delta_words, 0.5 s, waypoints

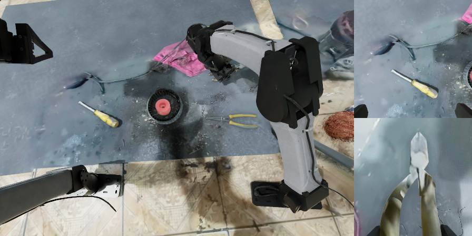R 169 555 400, 52 82 26, 45 0 -89, 59. L -338 264 250, 3 88 47, 100 -2 -4, 92. Camera 569, -4 94 34, 100 4 0

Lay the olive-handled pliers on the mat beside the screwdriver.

R right 0 close 22 L right 0
